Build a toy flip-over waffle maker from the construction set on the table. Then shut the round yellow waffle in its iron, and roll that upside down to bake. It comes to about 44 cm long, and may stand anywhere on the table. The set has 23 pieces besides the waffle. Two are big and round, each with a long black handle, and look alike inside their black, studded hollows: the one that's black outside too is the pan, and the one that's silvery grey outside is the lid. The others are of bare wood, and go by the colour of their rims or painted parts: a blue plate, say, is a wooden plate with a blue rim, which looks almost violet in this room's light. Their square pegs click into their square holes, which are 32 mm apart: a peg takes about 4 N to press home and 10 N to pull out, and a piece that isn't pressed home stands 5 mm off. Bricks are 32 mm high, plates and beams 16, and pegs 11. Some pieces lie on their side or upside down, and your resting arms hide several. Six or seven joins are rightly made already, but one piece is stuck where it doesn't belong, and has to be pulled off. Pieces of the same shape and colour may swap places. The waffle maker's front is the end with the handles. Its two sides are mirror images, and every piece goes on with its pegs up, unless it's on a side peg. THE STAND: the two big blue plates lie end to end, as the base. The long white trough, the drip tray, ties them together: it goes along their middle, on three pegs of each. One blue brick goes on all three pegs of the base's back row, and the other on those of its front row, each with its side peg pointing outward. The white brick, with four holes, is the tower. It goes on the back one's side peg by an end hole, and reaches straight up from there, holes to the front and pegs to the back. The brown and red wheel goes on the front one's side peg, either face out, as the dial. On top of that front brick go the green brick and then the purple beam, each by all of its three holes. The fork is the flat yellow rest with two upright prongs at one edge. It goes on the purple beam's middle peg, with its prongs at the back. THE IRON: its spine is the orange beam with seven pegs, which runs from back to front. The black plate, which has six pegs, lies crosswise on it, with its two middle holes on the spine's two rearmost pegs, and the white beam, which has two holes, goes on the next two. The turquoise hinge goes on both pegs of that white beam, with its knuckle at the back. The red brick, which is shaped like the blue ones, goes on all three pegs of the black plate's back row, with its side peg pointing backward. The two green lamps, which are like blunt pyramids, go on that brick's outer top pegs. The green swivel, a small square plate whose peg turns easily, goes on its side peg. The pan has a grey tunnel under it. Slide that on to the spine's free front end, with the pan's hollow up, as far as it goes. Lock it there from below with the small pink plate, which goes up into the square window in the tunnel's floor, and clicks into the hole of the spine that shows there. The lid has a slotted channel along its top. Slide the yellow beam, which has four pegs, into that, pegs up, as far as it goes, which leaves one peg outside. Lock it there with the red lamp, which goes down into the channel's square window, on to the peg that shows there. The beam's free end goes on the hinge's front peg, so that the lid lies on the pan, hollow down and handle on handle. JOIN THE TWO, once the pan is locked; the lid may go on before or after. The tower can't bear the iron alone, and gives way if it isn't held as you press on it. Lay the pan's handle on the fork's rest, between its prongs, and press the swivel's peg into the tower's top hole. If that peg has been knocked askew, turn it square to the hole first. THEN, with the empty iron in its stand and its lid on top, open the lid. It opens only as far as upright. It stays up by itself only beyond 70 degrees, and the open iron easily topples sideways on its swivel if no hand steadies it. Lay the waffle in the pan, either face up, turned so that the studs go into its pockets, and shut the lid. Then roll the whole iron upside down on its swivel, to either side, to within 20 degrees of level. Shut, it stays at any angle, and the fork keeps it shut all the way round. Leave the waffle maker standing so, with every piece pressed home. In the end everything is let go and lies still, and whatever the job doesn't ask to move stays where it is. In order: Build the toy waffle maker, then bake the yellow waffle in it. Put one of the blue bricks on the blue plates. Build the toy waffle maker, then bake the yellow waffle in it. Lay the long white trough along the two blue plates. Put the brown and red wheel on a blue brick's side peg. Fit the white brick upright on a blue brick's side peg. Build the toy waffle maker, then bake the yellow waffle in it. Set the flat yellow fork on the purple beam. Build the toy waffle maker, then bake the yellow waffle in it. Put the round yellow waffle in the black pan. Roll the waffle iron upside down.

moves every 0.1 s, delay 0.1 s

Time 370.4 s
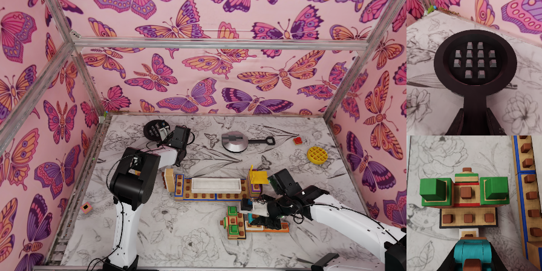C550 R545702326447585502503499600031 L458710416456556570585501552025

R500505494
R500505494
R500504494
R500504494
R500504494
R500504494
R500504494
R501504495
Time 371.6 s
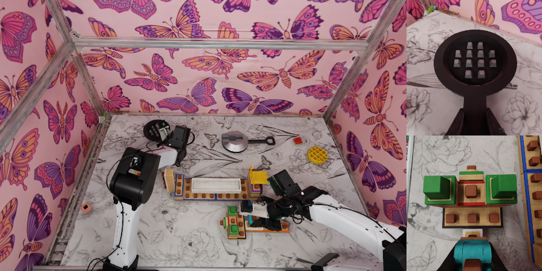C550 R545703324447585500502501600031 L458710416456556570585501552025

R499504499500500501490
R496509498501499503490
R495511498501499503490
R495507500501499503490
R495501503502499503490
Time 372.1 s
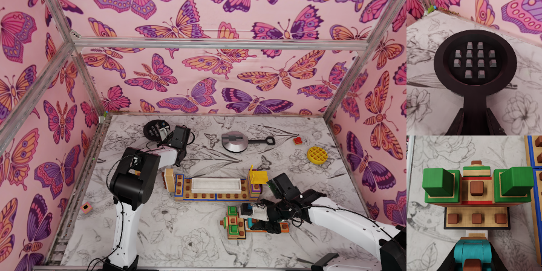C550 R545706323446584499501502600031 L458710416456556570585501552025

R496499504
R498499502
R499500502
R499500501
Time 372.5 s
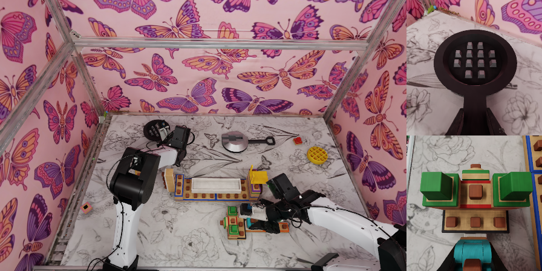C550 R544706323444583499500501600031 L458710416456556570585501552025

hold
R499500501
R500499502501501499490
R500499502
R500499502
R500499502
R500499502
R501499503
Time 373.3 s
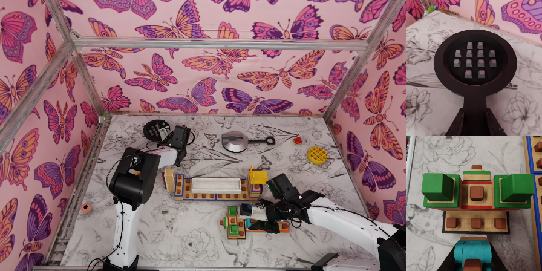C550 R544706323444583499499500600031 L458710416456556570585501552025

R501499503
R501499503
R501499503
R501499503
R501499503
R501499503
R501499503
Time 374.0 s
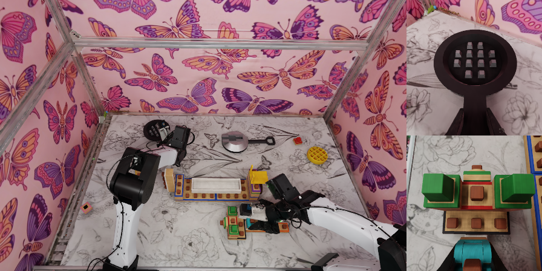C550 R544706323444583499500501600031 L458710416456556570585501552025

R500499503
R500498502
R500498502
R500498502
R500498502
R500498502
R500498502
R499498502
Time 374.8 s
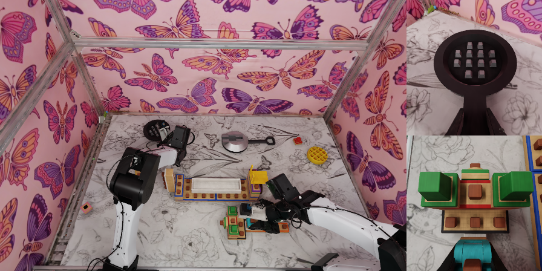C550 R544706324445584500500500600031 L458710416456556570585501552025

R499498501
R499498501
R499498501
R499498501
R499498501
R499498501
R499498501
R499499501
R499501501500500502490
R499502501
R498503501
R499504500
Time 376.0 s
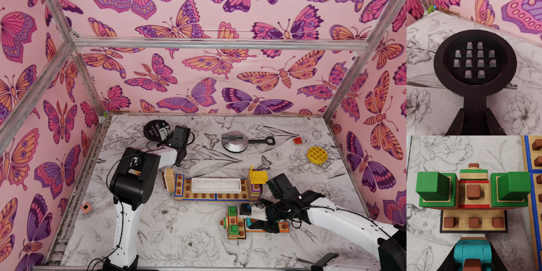C550 R544706324445583501501499600031 L458710416456556570585501552025

R499506499
R500507498
R501508498
R501509497
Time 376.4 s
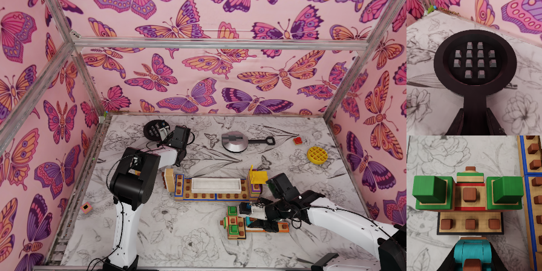C550 R543706325444583502501497600031 L458710416456556570585501552025

R502509496
R502509495
R502508495
R502509494
R502508495
R502508495
R502508495
R502508495
R502508495
R502508495
R502507495
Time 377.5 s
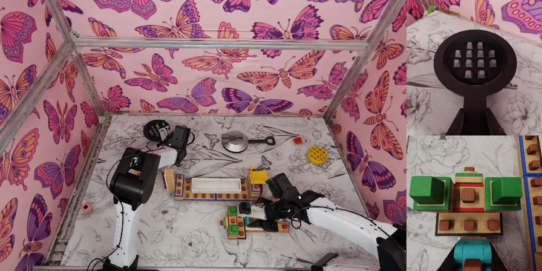C550 R543706325444583503501497600031 L458710416456556570585501552025

R503506494497500499490
R504506493497500498490
R504507493497500498490
R505507493497500498490
R506507492497500498490
R506507491497500498490
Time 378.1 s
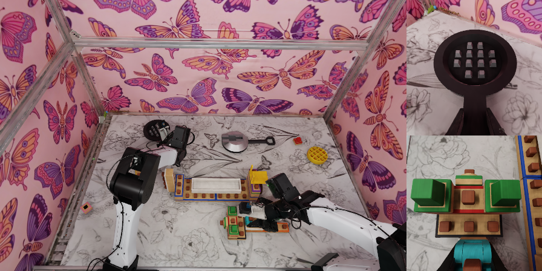C550 R543706325442582503501497600031 L458710416456556570585501552025

R506507490497500498490
R506507490497500497490
R507507489496500497490
R507507489496500497490
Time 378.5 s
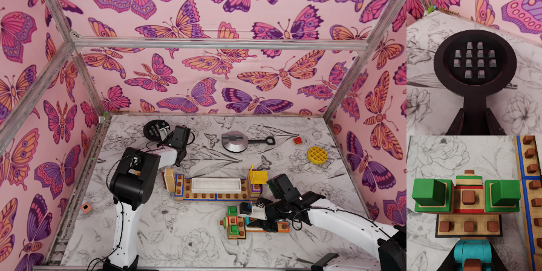C550 R543706325442581504501496600031 L458710416456556570585501552025

R507507488496500497490
R507507489496500497490
R507507489496500497490
R506507490496500497490
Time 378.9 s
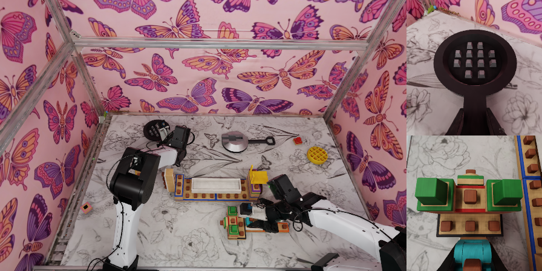C550 R543706325442581504501496600032 L458710416456556570585501552025

R506507490496500497490
R505508493496500497490
R504509495496500497490
R504509495496500496490
R504510494496500496490
R505510494496500496490
R505510494496500496490
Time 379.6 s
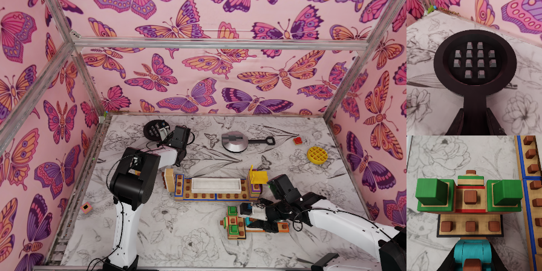C550 R543706325441581503501496600032 L458710416456556570585501552025

R505510494496500496490
R505509494496500496490
R505510494496500496490
R505510494496500496490
R505506495496500496490
R504501496496500496490
R505502495496500496490
R505501495497500496490
R505501496498500497490
R505501496498500497490
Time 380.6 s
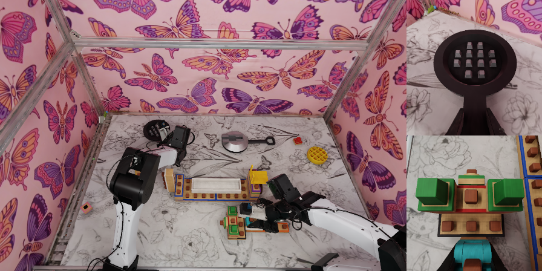C550 R543706325442581502500498600031 L458710416456556570585501552025

R506501495498500497490
R506501495498500497490
R507501494498500497490
R507501494498500497490
R507501494499500497490
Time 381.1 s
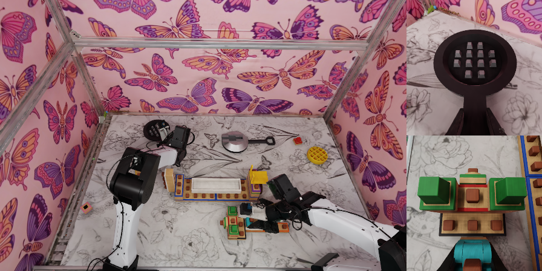C550 R543706324442582501500498600031 L458710416456556570585501552025

R507501495
R506500496
R505500497
R505500497
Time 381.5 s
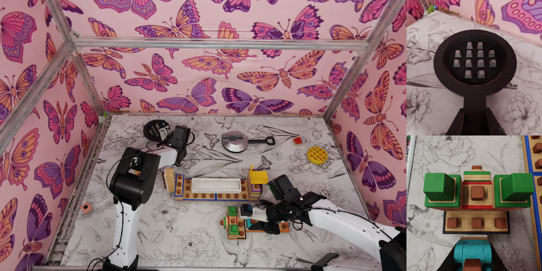C550 R544706323443582500500500600031 L458710416456556570585501552025

R505500498
R503504499
R500508501
R501508502
R501508502
R501508502
R502508502
R502508502
R502508502
R502508502
R502508501
R502505502
R501501503
R501498503
R500495504
R500495504
R500495504
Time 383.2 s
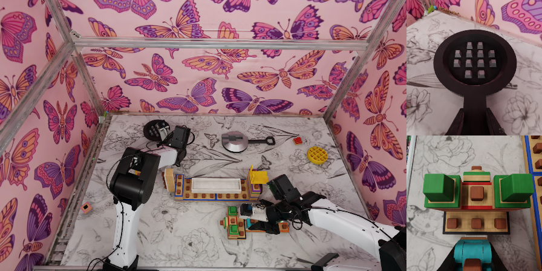C550 R544706323443582500500500600031 L458710416456556570585501552025

R500495504
R500495504
R499495503
R499496502
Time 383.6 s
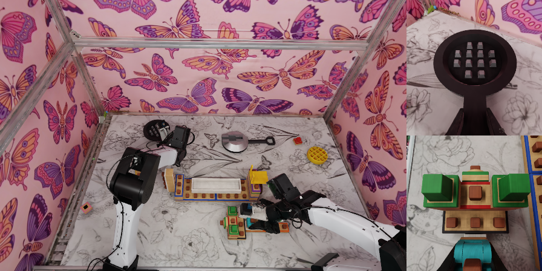C550 R544706323444583500501501600031 L458710416456556570585501552025

R499496503
R499496503
R499496503
R499496503
R499496503
R499496503
R499496503
R499496503
R499497502
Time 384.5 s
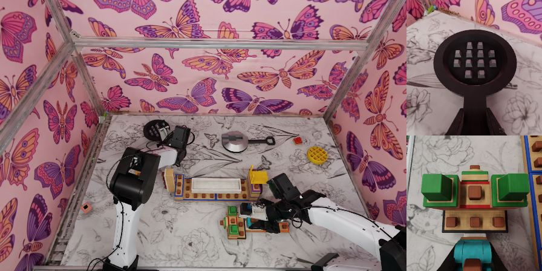C550 R544705324444583500501500600031 L458710416456556570585501552025

R499498501
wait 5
R500501499
R500503499500500501490
R500504499
R501504499
R501504498
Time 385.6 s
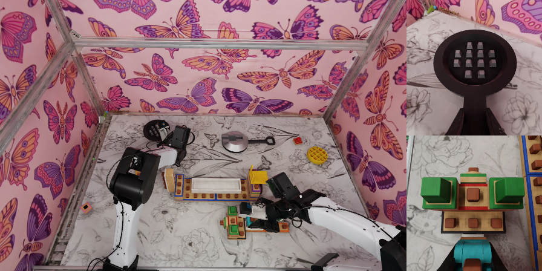C550 R544705324444583501500499600031 L458710416456556570585501552025

R501504498
R501504498
R501504498
R501504498
R501504498
R501505497
R501504497
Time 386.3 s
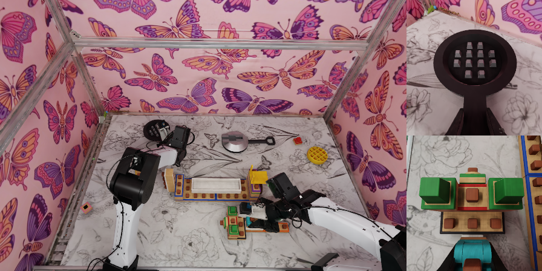C550 R544705324444583501500499600031 L458710416456556570585501552025

R501501499
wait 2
R500501499
R500502499
R500502499
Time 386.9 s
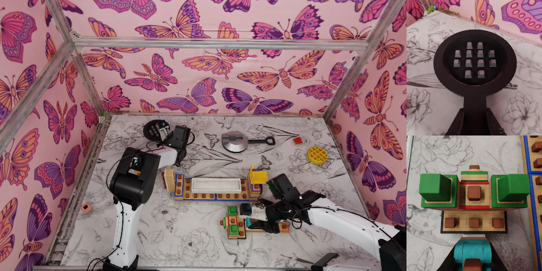C550 R544706324444583501500499600031 L458710416456556570585501552025

R500503500
R500503500
R500504499
R500505499
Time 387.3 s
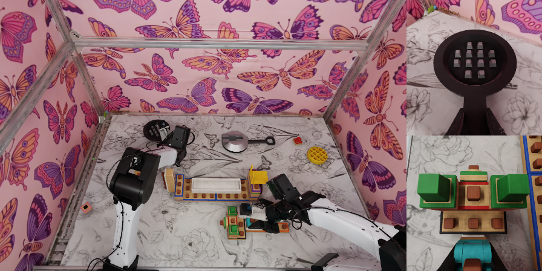C550 R544706324444583501500499600031 L458710416456556570585501552025

R500506499
R500506499
R500505499
R500504499
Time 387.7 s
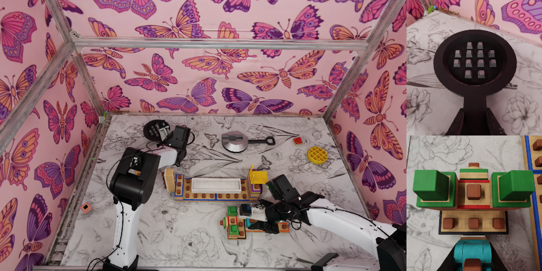C550 R544707324444583501500499600031 L458710416456556570585501552025

R500503499
R500503499
R500502499
R500502499
R500502499
R500502499
R500502499
R500502499
R500502499
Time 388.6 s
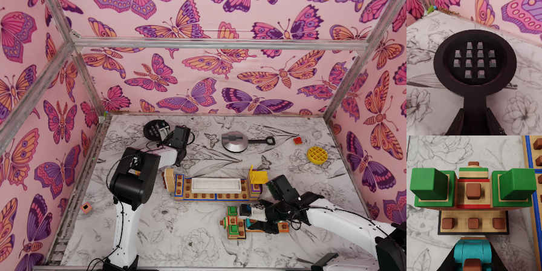C550 R544708324444583501501499600031 L458710416456556570585501552025

R500502499
R500502499
R500502499
R500502499
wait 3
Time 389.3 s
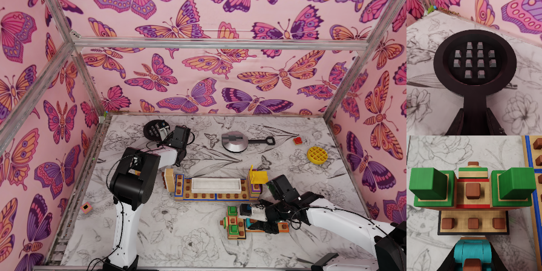C550 R544708324444583501501500600031 L458710416456556570585501552025

R508513494497501494490
R516525488493502489490
R521529485492502487490
R525530482491502485490
R528531479491502483490
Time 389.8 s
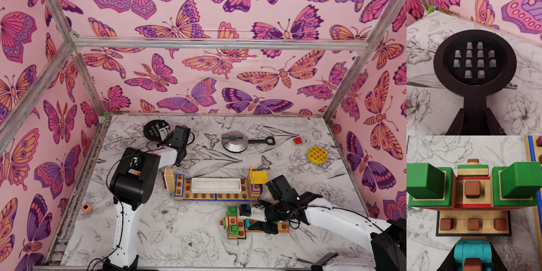C550 R544709324443583500501501600032 L458710416456556570585501552025

R532534475489503481490
R536536472489503479490
R541539469487503477490
R540537471488503477490
R539537471488503477490
R539537471488503477490
R539537471488503477490
R524522483493502486490
R509508495498501494490
R500497502502500500490
R492489506504499504490
R494492506503499503490
R494492505503499503490
R497496503502500501490
R500500501501500499490
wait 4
R498490496 L500490499
R497481491 L500479499
R497463492498507498490 L513465496497508502490
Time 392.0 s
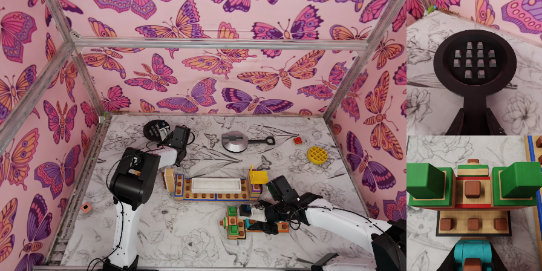C550 R544709323444583500500500600032 L458710416456556570585502552025

R497446498495514497490 L527451495495516504490
R498431510492526496490 L546446490492527508490
R501426514489535495490 L561448484489536510490
R509430509486542494490 L568457475487541513490
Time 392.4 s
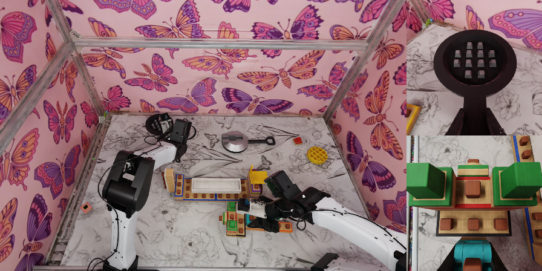C550 R542695323447585504512503599032 L463696414463557573591507541025

R515434503485546493490 L567464470486543515490
R521436498486548495490 L562467466487544516490
R525436496487549496490 L559466463489545516490
R529440497490550498490 L557464458492546516490
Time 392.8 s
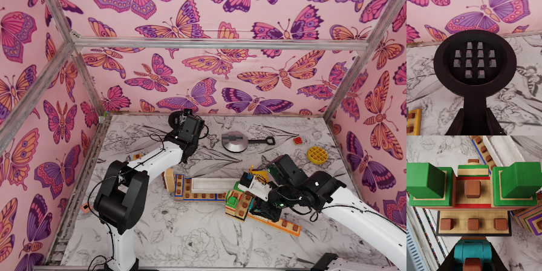C550 R543676326456589512550513586032 L483684405486562577598522500025

R531444498491551500490 L556462454494546515490
R532452502493551502490 L553463450496547515490
R531458506495551503490 L550465447497547515490
R529465513498551505490 L546466443499547514490
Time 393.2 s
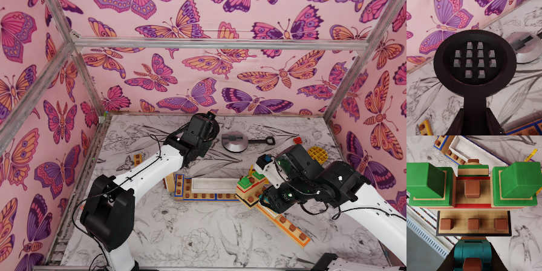C550 R550661326465591521583519553032 L498672391510565575584534458025

R527469519499551506490 L544466440501547514490
R525476528501551507490 L537470444502543512490
R523480535503551508490 L531474449503539510490
R522488543505551509490 L523481461502531507490
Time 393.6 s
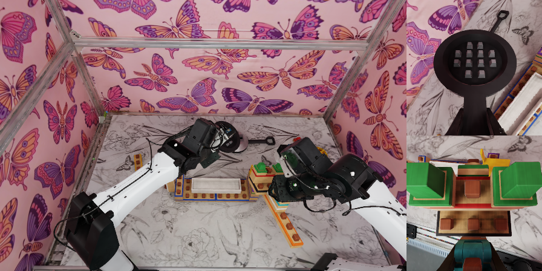C550 R556656330475592530597523510032 L510662374532567567555544429025

R521492549507551510490 L519486468502525505490
R520497558510551511490 L514490479501517502490
R521502563511550511490 L512492487501511500490
R525509567512550511490 L509494493500507499490
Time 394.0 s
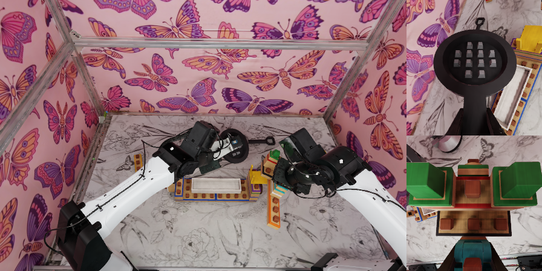C550 R561659342486592538589528464032 L513658367540568561536549421025

R528511570513549511490 L508494495500505499490
R532511574515548511490 L509494495500505498490
R535509578517546510490 L509494495500505498490
R536506582517540508490 L509493496500504497490
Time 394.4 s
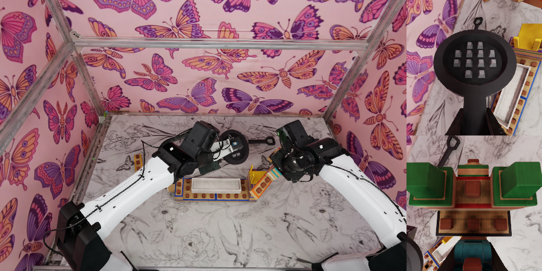C550 R569670360499590543562534429032 L513659366540569560535550420025

R536503584516533506490 L509493496500504497490
R533497587515523504490 L509493496500504497490
R530488591516514502490 L509493496500504497490
R526482582516508501490 L509493495500504497490
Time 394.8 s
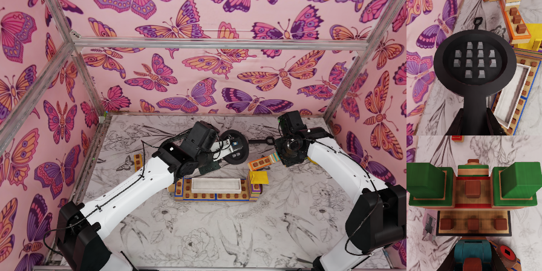C550 R578681382508590543536538415032 L513659366540569560534550420025

R525483574516505499490 L509493496500504497490
R518481546513505497490 L508493496500504497490
R509477523510504495490 L507493497500503498490
R503475510509503495490 L506493498500503498490
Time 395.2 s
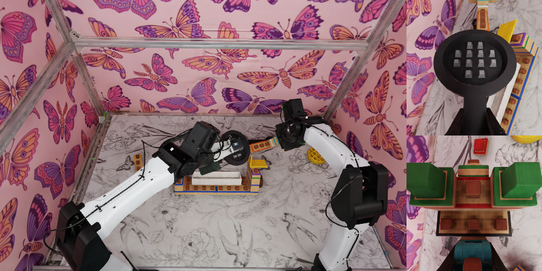C550 R583683399506587548531544416032 L513659365541569559534549420025

R500473508509502496490 L506493498500503498490
R504473509509503497490 L506495498500503498490
R508473509509504497490 L506495498500503498490
R509473509509504497490 L505495498500502498490
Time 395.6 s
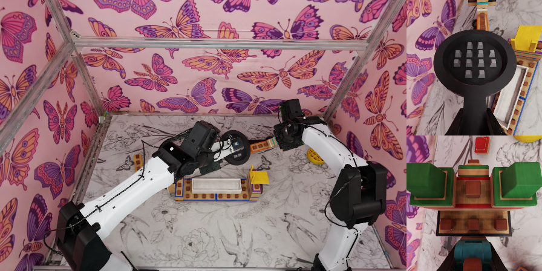C550 R581684399507587549533544416032 L514658365542569559533549420025

R509473509509504497490 L505495498500502498490
R509473509509504497490 L505495498500502498490
R509473509509504497490 L505495498500502498490
R509473509509504497490 L505495498500502498490
R507474509508504498490 L505495499
R505476508508503499490 L505495499
R503480506506502500490 L505495499
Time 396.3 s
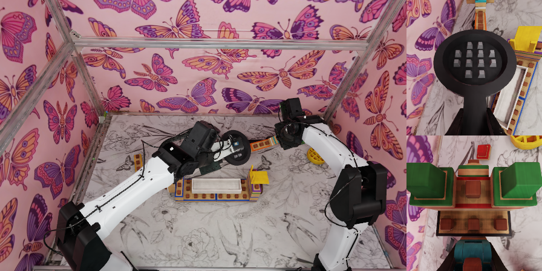C550 R582681401510586551532546417032 L514658365542569559533549419025

R503486502504501500490 L505496499
R502488502504501500490 L505496499
R502488502503501500490 L505496499
R502488502503501500490 L505496499
R501489501503501500490 L504497498
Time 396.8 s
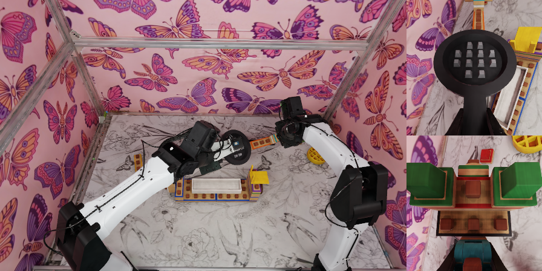C550 R583680401511585552532547418032 L514658365542568559533549419025

R501489501503501500490 L504497498
R501490501 L504498499
R501490501 L503498499
R501490501 L503498499
R501490501 L503498499
R501490501 L503498499
R500491501 L503498499
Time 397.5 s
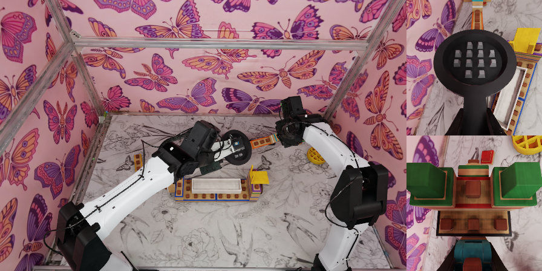C550 R583679402511584553531547418032 L514658365543568559533549419025

R500494501 L503498500
R500498500 L502498500
hold
hold
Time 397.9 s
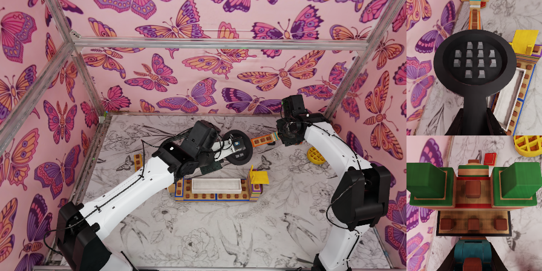C550 R583677402511583555531549419032 L515657365544568559533549419025

hold
R493500496
R482498490500499501490
R476497487
R480500488
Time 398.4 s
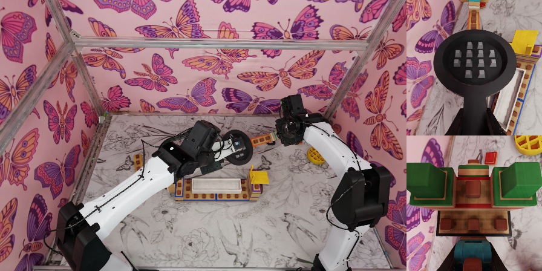C550 R581675401511582556531551420032 L515657365544568559533549419025

R491506490
R501512492496501499490
R503514493496501498490
R503514493495501498490
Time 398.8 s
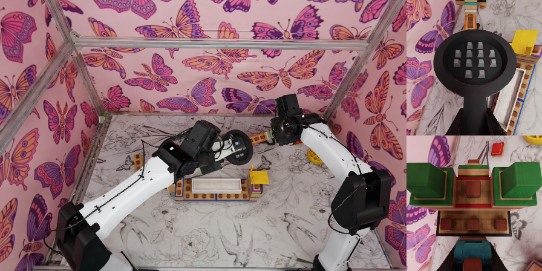C550 R576673400509581558531553421032 L515657365544568559533549419025

R503513494496500498490
R502512494496500499490
R502512494496500499490
R502512494496500499490
R502512494496500499490
R502513494496500499490
R502512494496500499490
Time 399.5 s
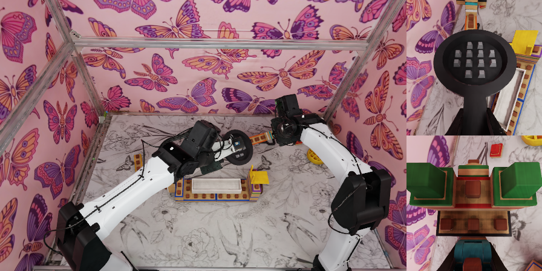C550 R576673400510581558531553421032 L515657365544568559533549419025

R502511495496500499490
R502509496497500499490
R502509496497500499490
R502509496497500499490
R502509496497500499490
R502509496497500499490
R501508496
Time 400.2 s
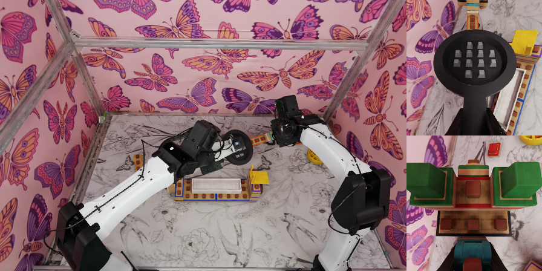C550 R577674399510582557531552420032 L515657365544568559533549419025

R501506497
R501503499
R501503500
R500503500
R500502500
R500502500
R501502500
R499501499
R497500498
R496498497
R494497497
